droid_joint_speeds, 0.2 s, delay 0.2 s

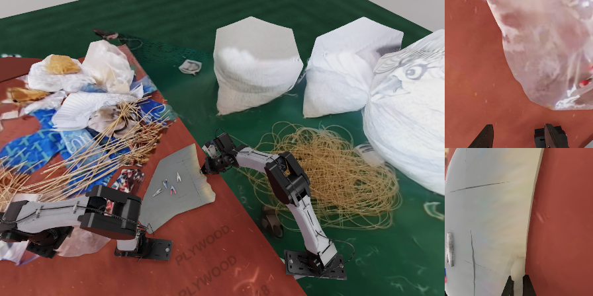R joints 43 138 98 -19 -34 29, 336 137 17, -8 70 -71, 38 -64 -67, 9. L joints 96 74 59 -68 -1 20, -26 540 139, -3 12 -99, 97 -23 -5, 49. Camera -147 28 940, 56 3 -83, 8 -100 2

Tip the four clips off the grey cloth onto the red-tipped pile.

[0.00, 0.00, 0.01, 0.00, 0.00, 0.00, 1.00, 0.00, 0.00, 0.00, 0.00, 0.00, 0.00, 0.46]
